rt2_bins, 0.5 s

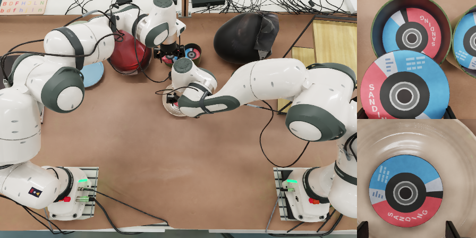R 384 21 34, 0 0 -100, 4 -100 0, 89. L 584 78 117, -1 -3 -100, 2 -100 3, 87. Camera -37 23 1038, 32 1 -95, 0 -100 -2

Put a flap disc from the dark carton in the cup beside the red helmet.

0 128 128 128 128 128 128 0 130 126 125 128 128 129 52
